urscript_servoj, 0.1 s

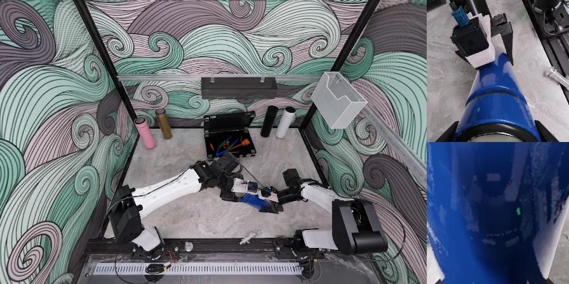R joints 5 79 32 -42 -51 -88, 175 -162 73, -2 78 -62, 100 3 0, 65. L joints -56 89 74 -42 22 48, 171 -56 202, -1 -64 -77, -94 27 -22, 65. Camera -131 56 876, 65 0 -76, 0 -100 -1
servoj([0.0879, 1.3757, 0.5529, -0.7340, -0.8953, -1.5341]) # right
rq_move(88) # right
servoj([-0.9779, 1.5452, 1.2979, -0.7261, 0.3753, 0.8318]) # left
rq_move(88) # left

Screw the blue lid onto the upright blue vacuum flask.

servoj([0.0846, 1.3792, 0.5599, -0.7323, -0.9015, -1.5369]) # right
rq_move(127) # right
servoj([-0.9766, 1.5619, 1.2959, -0.7043, 0.3766, 0.5596]) # left
rq_move(130) # left
